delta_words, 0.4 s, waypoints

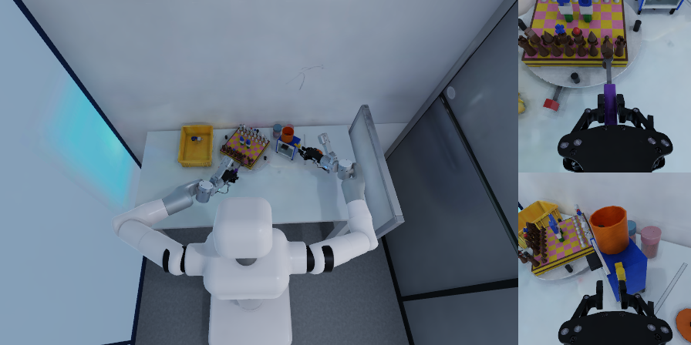R 236 1179 768, -64 38 67, 76 19 63, 20. L -114 1219 655, 42 59 69, 86 0 -52, 16. Camera 1339, 1 88 47, 100 -1 0

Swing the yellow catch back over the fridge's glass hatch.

R right 5 up 1 away 8 tipaway 3 ccw 2 tipright 7 close 1 L tipaway 0 close 15
